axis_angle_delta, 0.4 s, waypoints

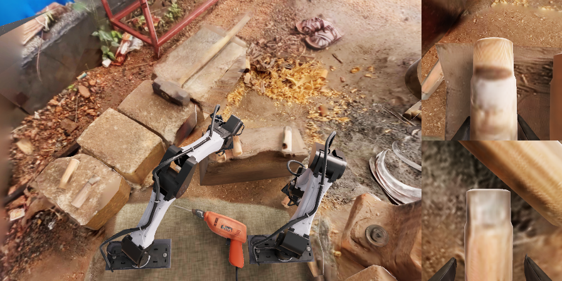R 258 -403 97, 18 -21 -96, -76 -65 0, 66. L 448 -51 302, 42 4 -91, 9 -100 -1, 40. Camera -87 -8 1310, 48 -1 -88, -4 -100 -1

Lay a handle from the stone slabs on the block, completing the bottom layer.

right position: 0.1 0.0 0.0; rotation: -0.45 -0.89 -0.02 0.1; gripper: 2.6
left rotation: -0.41 0.77 -0.49 0.1; gripper: 6.6
